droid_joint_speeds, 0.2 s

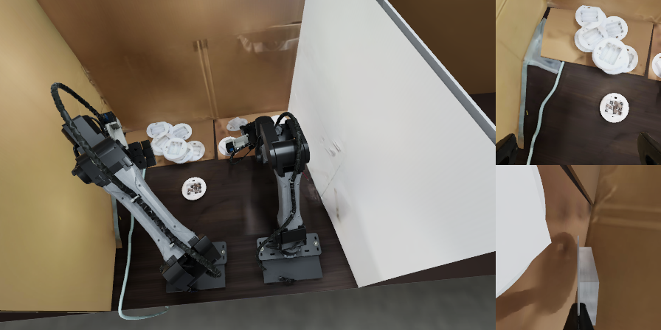R joints 6 119 45 47 -21 -100, 472 -37 41, 79 45 -42, 36 21 91, 1. L joints 39 62 85 -80 13 21, 201 264 313, 55 15 -82, 25 -97 0, 93. Camera -182 -25 923, 48 -2 -88, -9 -100 -3

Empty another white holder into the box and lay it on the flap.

[0.00, 0.00, 0.00, 0.00, 0.00, 0.00, 1.00, 0.00, 0.00, 0.00, 0.00, 0.00, 0.00, 0.00]
